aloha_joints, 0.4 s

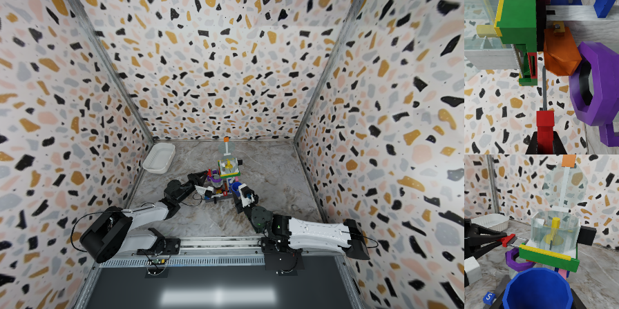R joints 77 43 26 9 50 3, 180 -85 266, 89 44 -8, 45 -89 6, 49. L joints -32 75 20 51 8 90, 304 80 205, 75 -66 -4, -4 2 -100, 12. Camera -138 -48 898, 64 -2 -77, -1 -100 1
[-0.565, 1.304, 0.354, 0.887, 0.147, 1.565, 0.12, 1.351, 0.743, 0.453, 0.157, 0.879, 0.052, 0.52]

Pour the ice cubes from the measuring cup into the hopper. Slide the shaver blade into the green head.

[-0.564, 1.307, 0.358, 0.919, 0.134, 1.577, 0.00, 1.377, 0.796, 0.486, 0.239, 0.917, 0.065, 0.09]
